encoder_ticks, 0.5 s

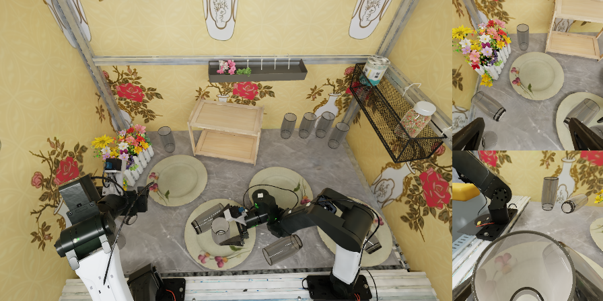R joints 49 108 38 51 -55 -15, 165 87 101, -26 95 -18, 97 26 -1, 90. L joints 28 46 74 -70 25 19, 205 336 321, 79 -3 -61, -4 -100 1, 91. Camera -125 61 887, 64 0 -77, -2 -100 -1
2605,3274,2482,2626,1417,1872,90,2372,2573,2886,1256,2330,2267,91

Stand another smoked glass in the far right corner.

2605,3274,2482,2626,1417,1872,31,2372,2573,2886,1256,2330,2267,91
